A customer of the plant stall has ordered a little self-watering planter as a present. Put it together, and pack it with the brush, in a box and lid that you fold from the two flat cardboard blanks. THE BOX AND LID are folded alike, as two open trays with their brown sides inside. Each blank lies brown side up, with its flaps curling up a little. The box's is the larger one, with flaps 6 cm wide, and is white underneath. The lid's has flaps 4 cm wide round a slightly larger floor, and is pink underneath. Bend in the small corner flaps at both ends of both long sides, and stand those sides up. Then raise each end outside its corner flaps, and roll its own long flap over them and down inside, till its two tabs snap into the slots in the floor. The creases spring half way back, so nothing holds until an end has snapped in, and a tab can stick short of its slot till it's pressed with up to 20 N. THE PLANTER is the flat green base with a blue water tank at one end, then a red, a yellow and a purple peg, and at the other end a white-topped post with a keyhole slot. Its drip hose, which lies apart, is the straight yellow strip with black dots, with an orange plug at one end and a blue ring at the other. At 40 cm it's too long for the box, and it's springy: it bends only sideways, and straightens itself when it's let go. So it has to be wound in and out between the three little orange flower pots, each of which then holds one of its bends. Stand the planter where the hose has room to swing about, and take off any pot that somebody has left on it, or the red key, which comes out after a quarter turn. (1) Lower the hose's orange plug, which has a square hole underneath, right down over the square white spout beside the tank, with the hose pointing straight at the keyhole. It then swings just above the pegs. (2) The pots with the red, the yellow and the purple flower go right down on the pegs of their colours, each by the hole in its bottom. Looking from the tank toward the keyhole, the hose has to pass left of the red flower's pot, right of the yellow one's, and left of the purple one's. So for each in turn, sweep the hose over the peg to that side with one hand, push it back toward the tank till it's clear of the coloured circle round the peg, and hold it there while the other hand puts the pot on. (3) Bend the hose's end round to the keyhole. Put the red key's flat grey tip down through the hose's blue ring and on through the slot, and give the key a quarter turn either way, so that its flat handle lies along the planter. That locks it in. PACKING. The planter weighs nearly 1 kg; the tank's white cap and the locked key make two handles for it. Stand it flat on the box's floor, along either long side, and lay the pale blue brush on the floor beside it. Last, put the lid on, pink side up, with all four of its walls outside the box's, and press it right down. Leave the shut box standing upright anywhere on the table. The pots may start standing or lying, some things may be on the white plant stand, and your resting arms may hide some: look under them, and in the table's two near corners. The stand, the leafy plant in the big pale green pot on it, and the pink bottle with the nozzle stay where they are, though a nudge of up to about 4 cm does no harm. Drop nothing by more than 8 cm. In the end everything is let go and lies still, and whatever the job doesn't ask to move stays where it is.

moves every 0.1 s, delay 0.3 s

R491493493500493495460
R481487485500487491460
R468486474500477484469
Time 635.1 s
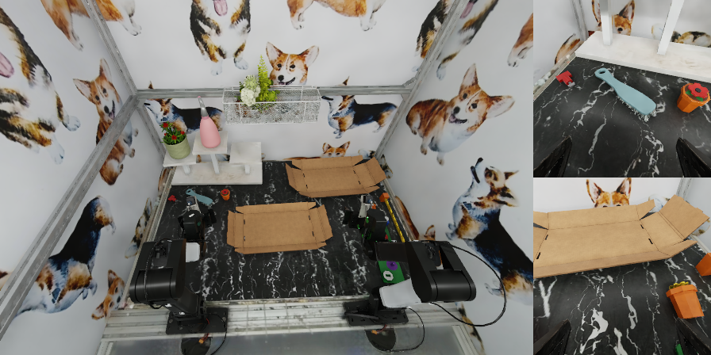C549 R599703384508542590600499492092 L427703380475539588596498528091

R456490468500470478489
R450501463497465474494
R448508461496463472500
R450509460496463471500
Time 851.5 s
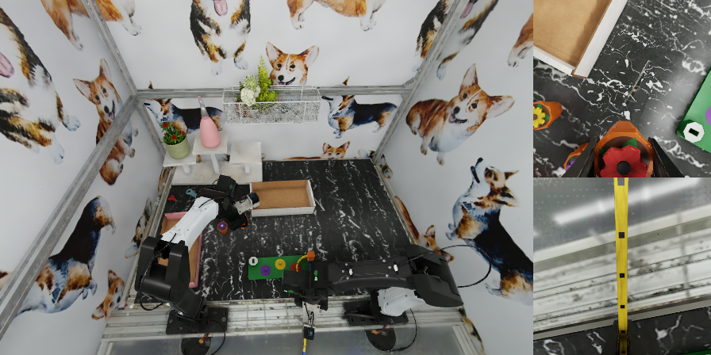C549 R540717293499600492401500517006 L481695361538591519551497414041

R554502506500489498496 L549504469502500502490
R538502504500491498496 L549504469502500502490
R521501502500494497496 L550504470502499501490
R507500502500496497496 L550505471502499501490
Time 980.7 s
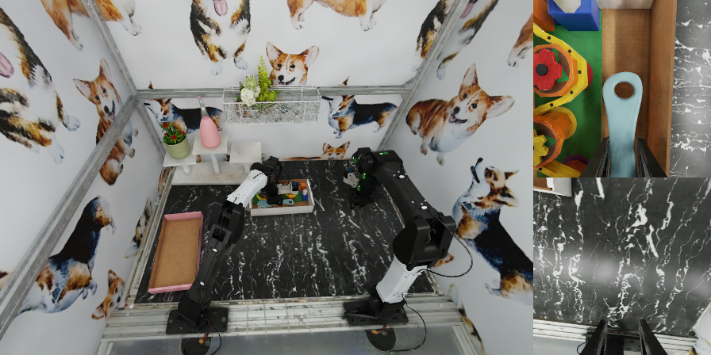C549 R585678368500600498597500524028 L517713396540592504509500400024

L503519497498502500490
L501520494497501501490
L498522491495501502490
L497519491495501503490
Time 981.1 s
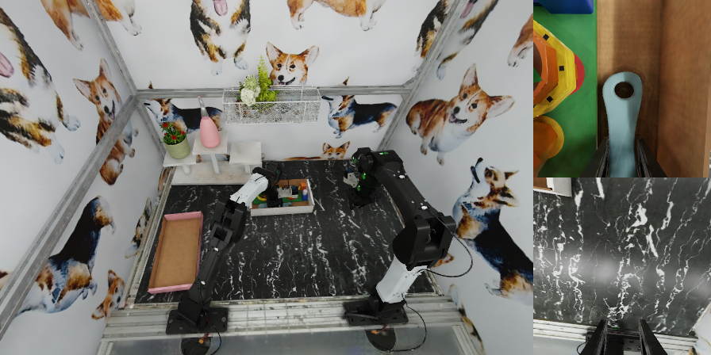C549 R585678368500600498597500524028 L517720397540592503509500400024

L496518491495501503490
L497518491495501503490
L496518491495501503490
L497518491495501503490
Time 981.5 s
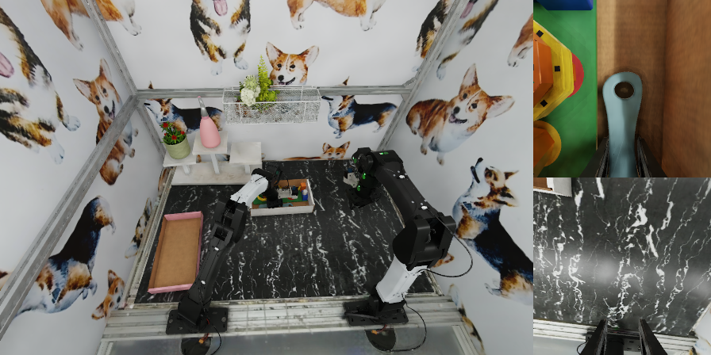C549 R585678368500600498597500524028 L517722398541591503509499400024

L497518491495501503490
L497518491495501503490
L497518491495501503490
L497517491495501503490
L496517491496501504490
L496517492496501504490
L497512493497501502514
L498508494498501501507
L500504494499501500506
L501497494499501499500
L502485494500501498500
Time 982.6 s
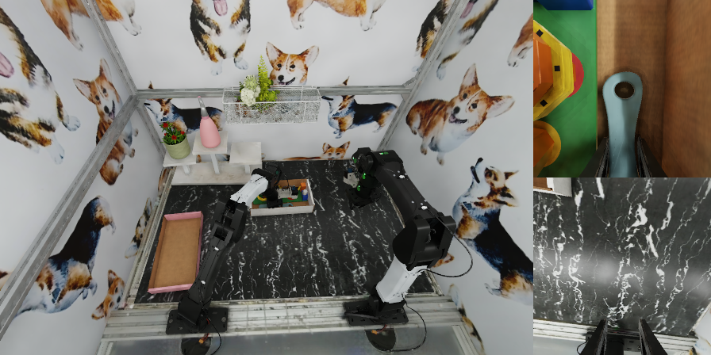C549 R585678368500600498597500524028 L517722398541591503508500400028

L502475494
L502462495
L502448495500501498500
L503438495501501497500
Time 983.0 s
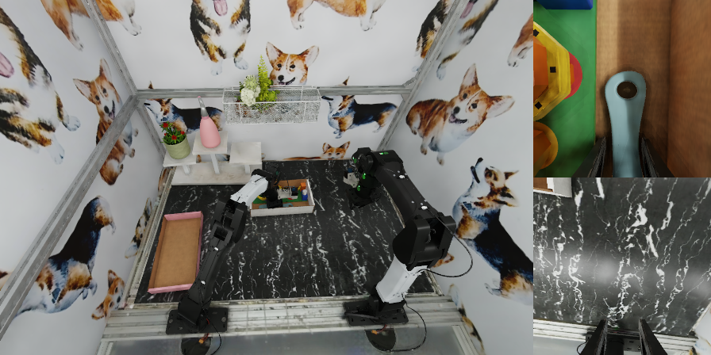C549 R585678368500600498597500524028 L517722398541591504508500400031

L503438496502501496500
L503444495503501495500
L503446495505501494500
L492451494506501495500
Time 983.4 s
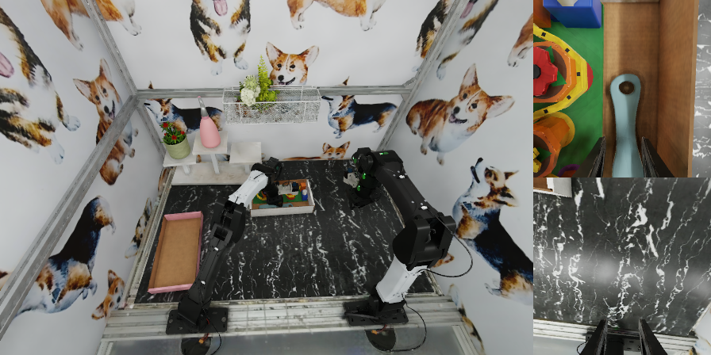C549 R585678368500600498597500524028 L517713398540592504508500400031

L482448495507501495500
L462453496507501498500
L445462499507500500500
L433473499505500503500
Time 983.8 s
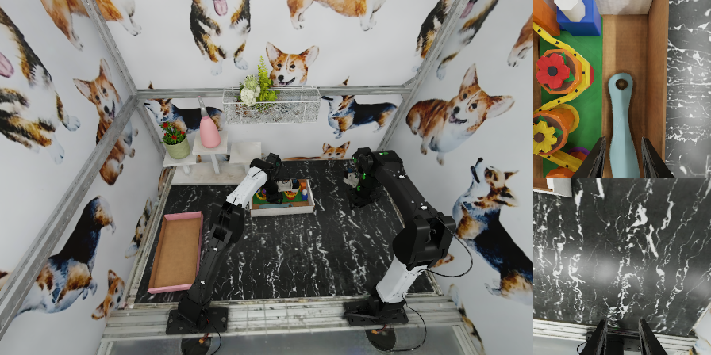C549 R585678368500600498597500524028 L516707396540592503508500400031

L431479499505501505500
L433480499506502505500
L433480494505503506500
L433479493505503507500
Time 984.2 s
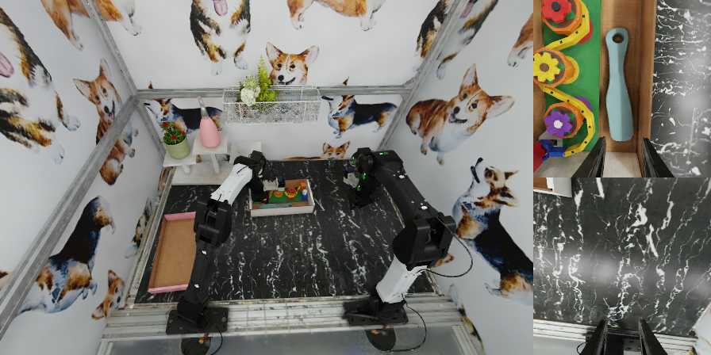C549 R585678368500600498597500524028 L498702393536593503511499401031

L432478494505503507500
L431480493504503508500
L431482491503503508500
L431483490503503509500
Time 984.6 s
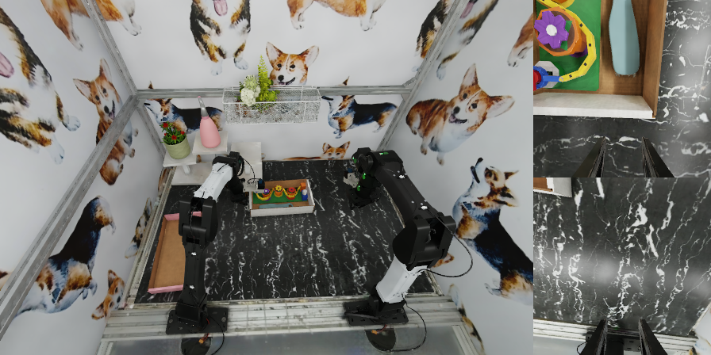C549 R585678368500600498597500524028 L475703392528596502512498401031

L431483489503503509500
L431483490503503509500
L431482490503503509500
L431483489502503509500
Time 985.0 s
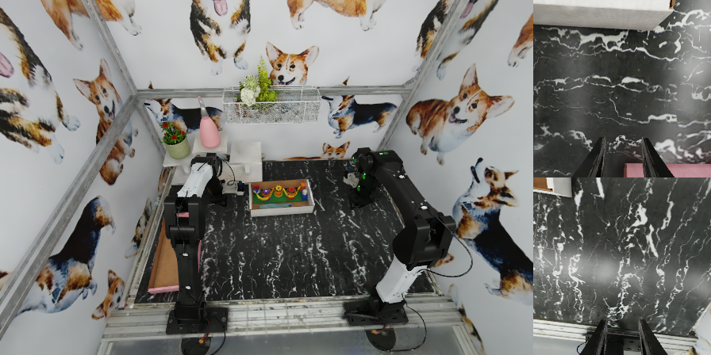C549 R585678368500600498597500524028 L452704389520598501513498401031

L431484489502503510500
L431487491501503510500
L431489493501503511500
L450501496501504508500
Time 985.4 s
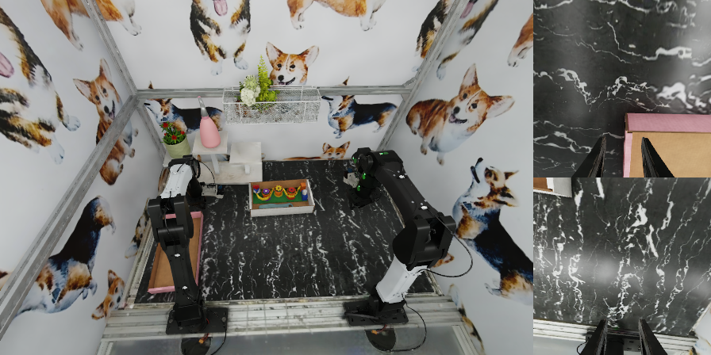C549 R585678368500600498597500524028 L429705386511599499515498401031

L470515496500504505500
L489513499501504502500
L498507502502503501500
L500498505503502500500
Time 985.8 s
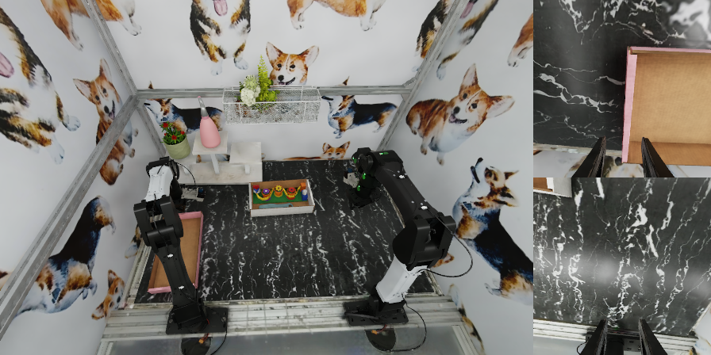C549 R585678368500600498597500524028 L408705383501600499516499401031

L500494505503502500500
L501494503
L501494503
L501494503
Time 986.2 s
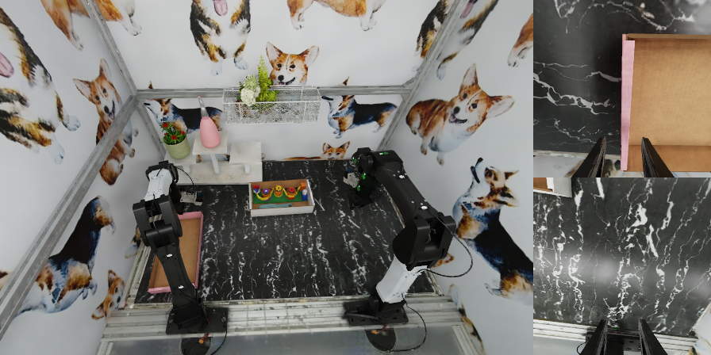C549 R585678368500600498597500524028 L407709382500600498513498401031

L502494503
L502494503
L502494503
L501494503
L501494503
L501494503
L502494503
L502494503
L501494503
L501494503
L501494503
L501494503
L501494503
L501494503
L501494503
L501494502
L501495502
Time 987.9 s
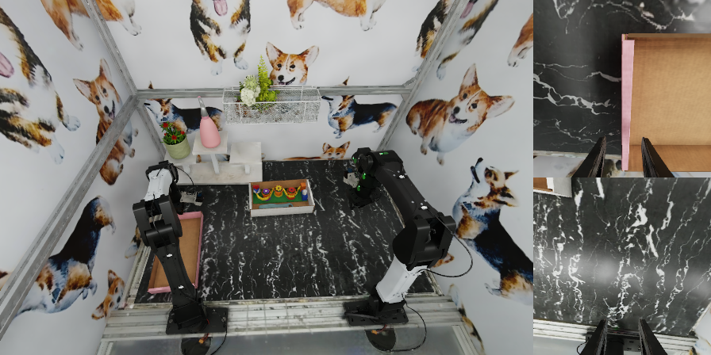C549 R585678368500600498597500524028 L407709382500600498512498401031

L501495502
L501503500502500500514
L501511498502499500514
L501517497501499500508
L501517499
L500514503503500500500
L500516503
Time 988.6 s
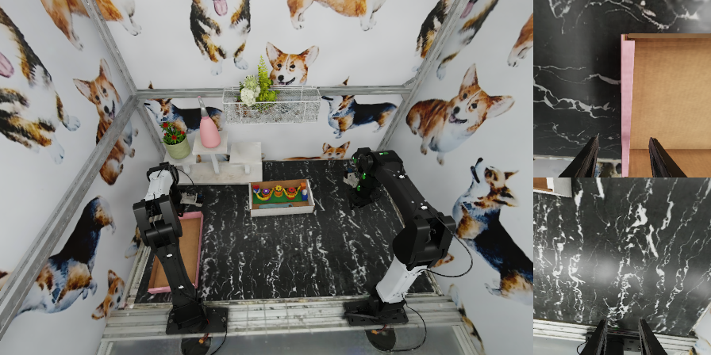C549 R585678368500600498597500524028 L407712381500600497512497401044

L500512501
L501508501
L501505500
L502504499
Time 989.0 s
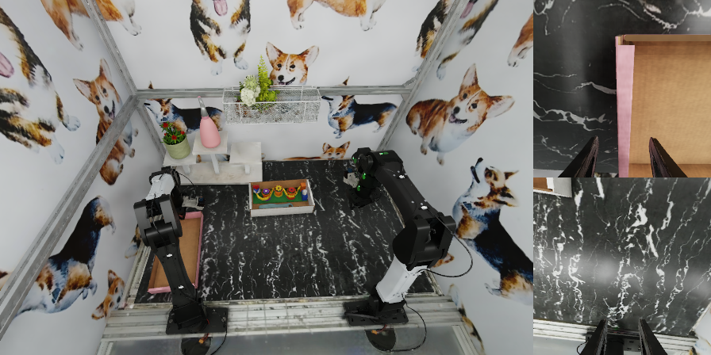C549 R585678368500600498597500524028 L407717382500600499512499401044

L503504498
L503504497
L503504497
L502504497
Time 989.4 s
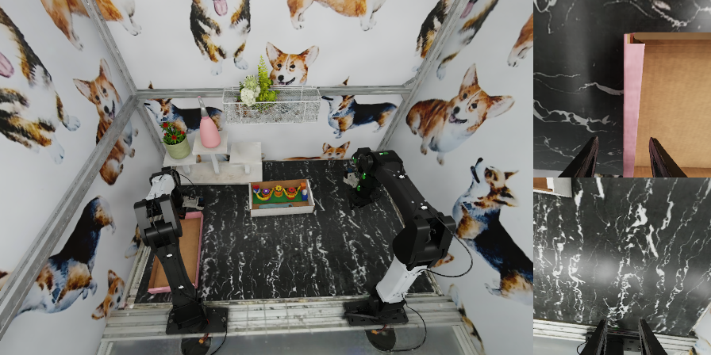C549 R585678368500600498597500524028 L406717382499600500512500401044

L503504497
L503504497
L503504497
L502504497
L502504497
L503504497
L503504497
L503504497
L502503498
L502502498
L502502498
L502503498
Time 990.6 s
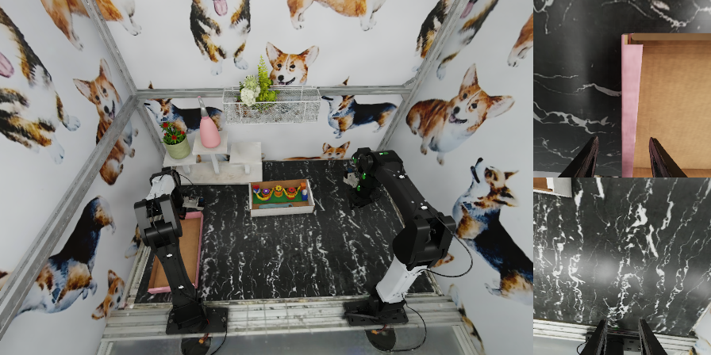C549 R585678368500600498597500524028 L407718382499600500512500401044

L502502498
L502502498
L503502498
L503502498
L502502498
R499500500500500500537 L502502498500500499460
R500500500500500501537 L502502498500500499460
R500500500500500500520 L503502498500500499477
L502502498500500499492
L502502498500500499492
L502502498500500499492
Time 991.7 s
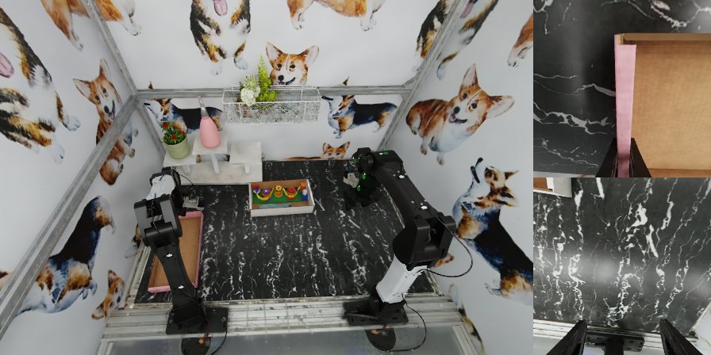C549 R585678368500600498597500524064 L407718382499600500512500401008

L503502498
L502502498
L502487498
L502471498
R488492494502498509500 L502456498
R476484489504497518500 L502443499
R466476484506495525500 L506440497500498498492
R459468482508494529500 L511441492499497497492
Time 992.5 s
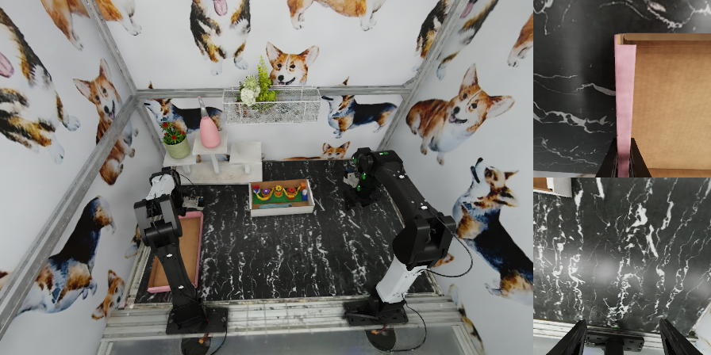C549 R585678368500600498597501524064 L407716382500600499512500401008

R457466482509493531500 L527451490500490491492
R455468482508493533500 L540463490501482485492
R454469482507493533500 L551470491502477480492
R454467484507493534500 L556470495504473478492
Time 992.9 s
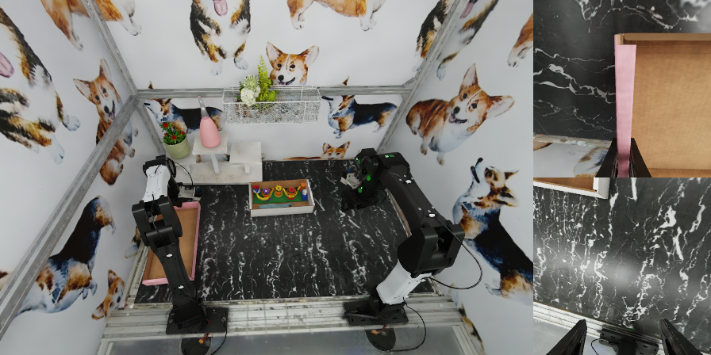C549 R577673363480598501594519528064 L406702385500600503513502401008

R454465484508493534500 L557470496505472477492
R454464484509493534500 L556470499506470477492
R453463484509493535500 L555470504508470477492
R453462484510492535500 L554470508509469477492
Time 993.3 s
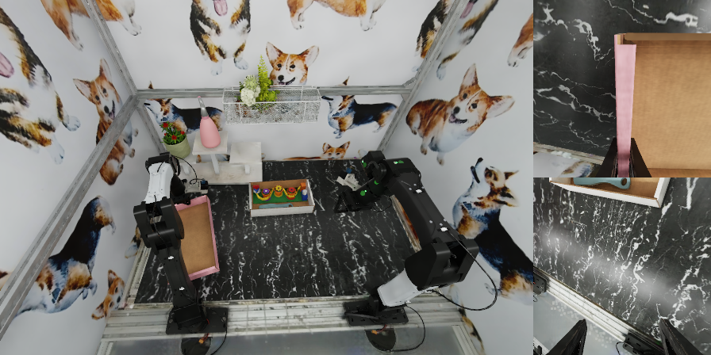C549 R566667357454588502584543534064 L420696384516599505531500405008

R453467487509493532500 L554470511510469477492
R455472490508494529500 L554469513510469476492
R461479496506496521500 L553468514511470476492
R466485500505498515500 L552467516511470476492
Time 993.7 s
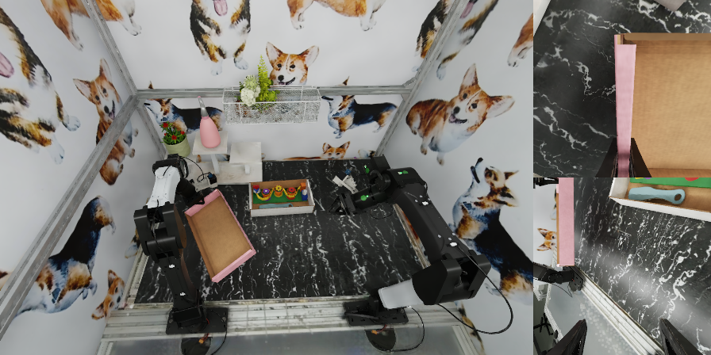C549 R555660352430571504566563540064 L436692382532594515555495416008

R470490504504499510500 L551466517511469476492
R472495504504500508500 L551464519512469475492
R480492504504500506500 L535467519511477481492
R488489503504500505500 L518470519510484486492
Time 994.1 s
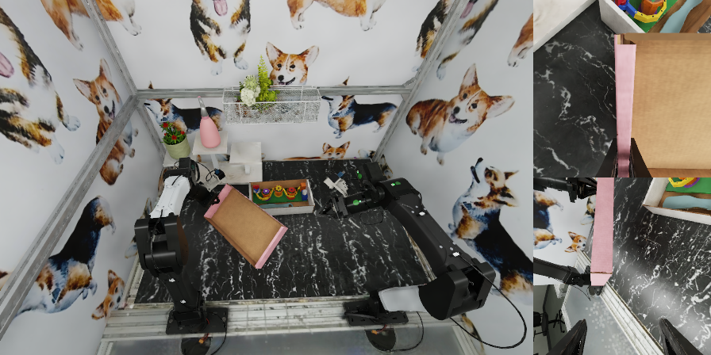C549 R545659349420559503554571544064 L452689382543586529573486434008

R494487504505501504500 L505474518509491491492
R496488502504500504500 L500480513507494494492
R497488501504500503500 L501482508506497495492
R497489500504499503500 L500482507506498496492
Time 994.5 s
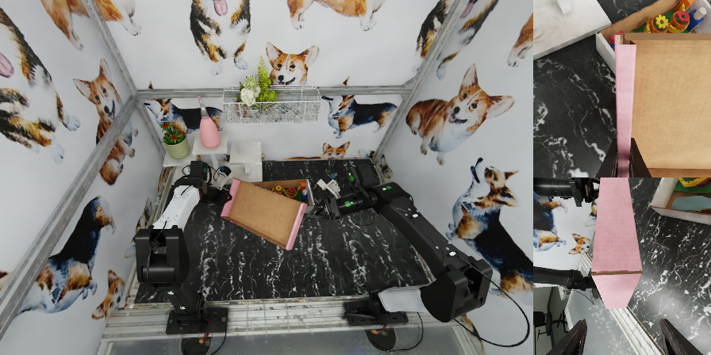C549 R540660349418557502552573544064 L463685385547578542583478448008

R497489500504499503500 L500483506506498497492
R497489500504499503500 L500483506506498497492
R497489500504499503500 L500483506506498497492
R497489500504499503500 L500483506506499497492
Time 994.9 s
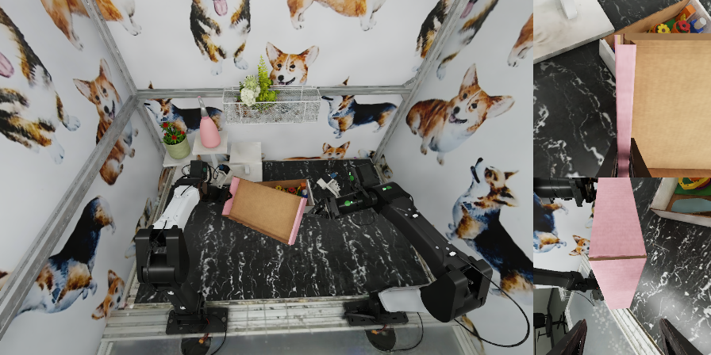C549 R539660350418557503552573544064 L463685386547577543584477450008

R497489500504499503500 L500483505506499497492
R497490499503499503500 L500483505506499497492
R497492499502499502500 L500483505506499497492
R497494499 L500483505506499497492
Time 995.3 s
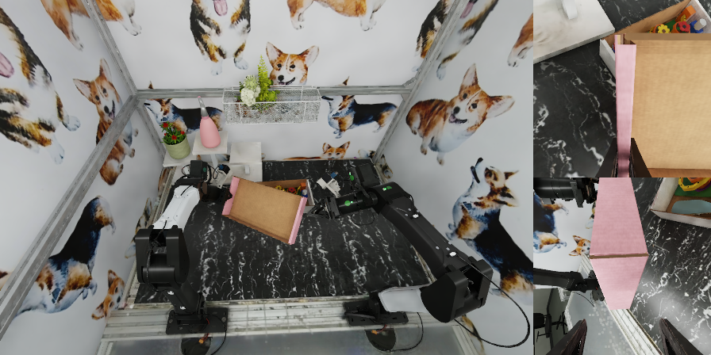C549 R539660350418556503552573545064 L463685386547577544584476451008

R497495499 L500484505506499497492
R498495499 L500484505506499498492
R498495499 L500487504505499499492
R498495499 L501491503503499499492
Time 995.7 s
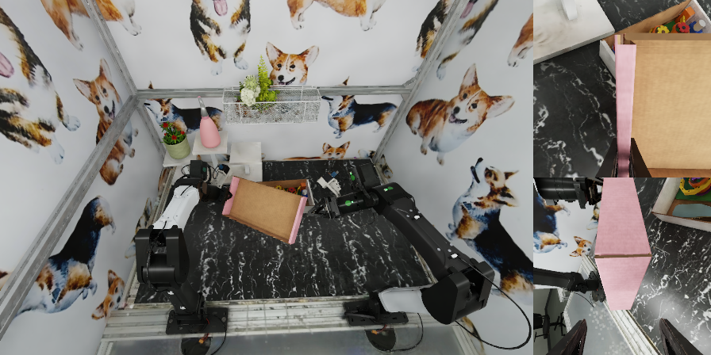C549 R539659350417556504551573546064 L463684386548576544584476451008

R498495499 L500493502
R498495499 L500493502
R498495499 L501493502
R498495500 L501493502
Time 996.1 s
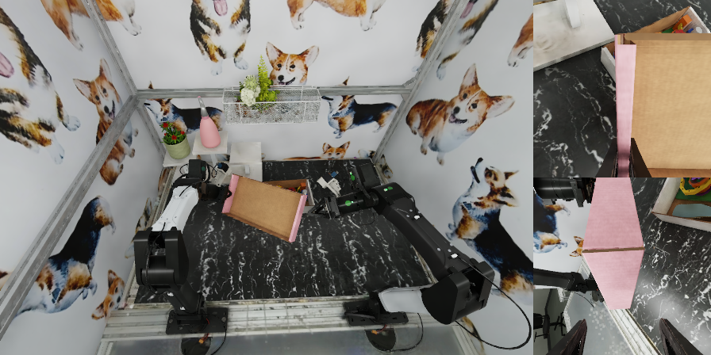C549 R539659350417556504551573546064 L463682387548574546584477451008

R498496500 L500493502
R499497500 L500493502
L500493502
L500493502
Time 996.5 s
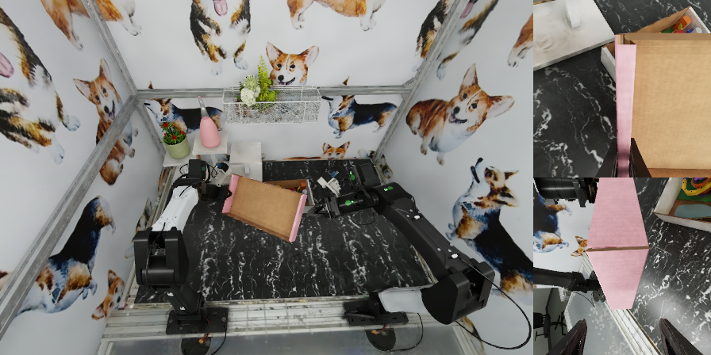C549 R539658350417555504550573546064 L463682387548574546584476451008

L501493502
R494502499501500501500 L500494502
R488506498502499501500 L500494502
R484510497 L500494501
R484517499 L500494501
R485519503 L500494501
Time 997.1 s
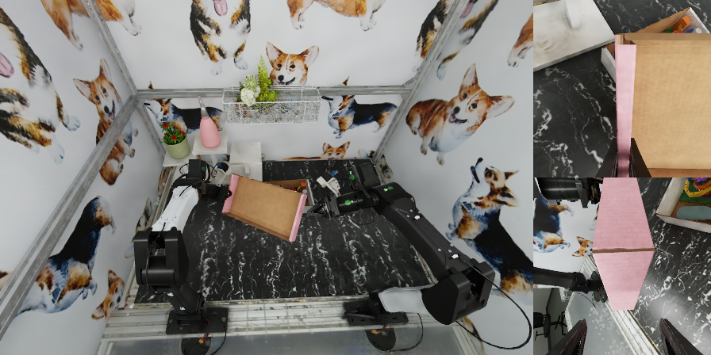C549 R538657349416554504549573548064 L463682387548574547584477451008

R486519506500502498500 L500495501
R489517508500503498500 L500495501
R491517509500503497500 L500495501
R494519509499503497500 L500497501
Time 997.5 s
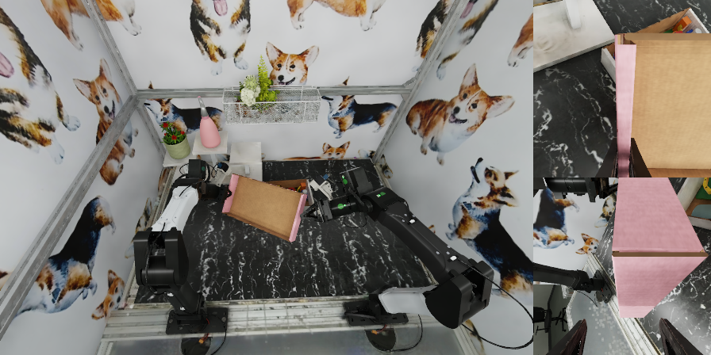C549 R532659347415552501546574550064 L463682387548574547584477451008

R494520508499503496500 L500497501
R496520507498503496500 L501497501
R498520507498503496500 L502497500
R499518507498502497500 L503497500
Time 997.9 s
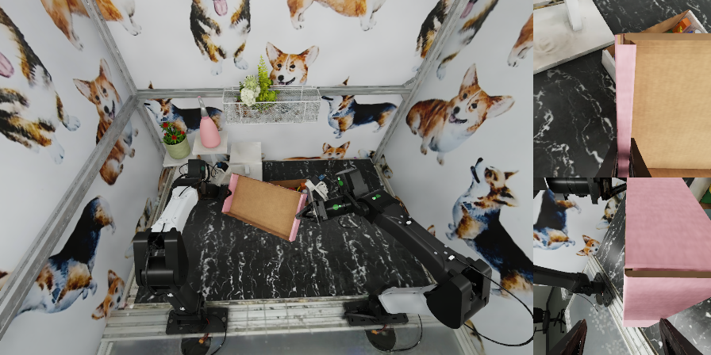C549 R528659347414551502545573551064 L463681387548574548584477451008

R500518506498502497500 L504498499
R500518506498502497500 L504497499
R500518506498502496500 L504498499
R500517505498502496500 L504498499
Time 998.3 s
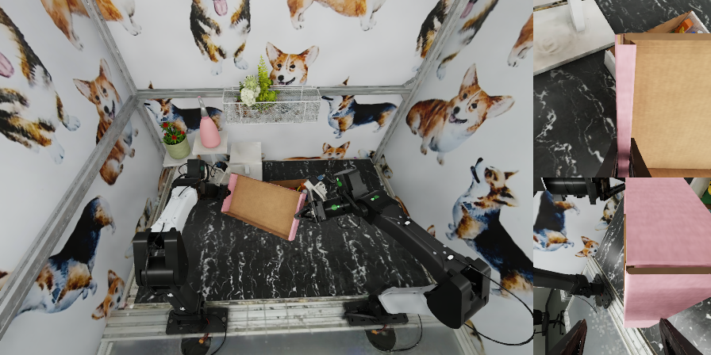C549 R528660348414551503546573551064 L462681387547574548585478451008

R500517505498502496500 L505498499
R500517505498502496500 L505498498
R500517505498502497500 L504498498
R500517505498501497500 L504498499
R500515505498501497500 L505498498
R500513505499501497500 L505497498
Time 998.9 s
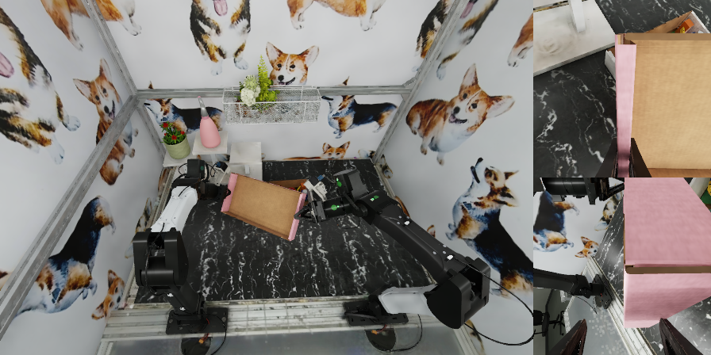C549 R528660348414551503546573551064 L462681388547574549585478451008

R501511504499501497500 L506497498
R501511504 L506497498
R501511504 L506497497
R501511504 L505497498
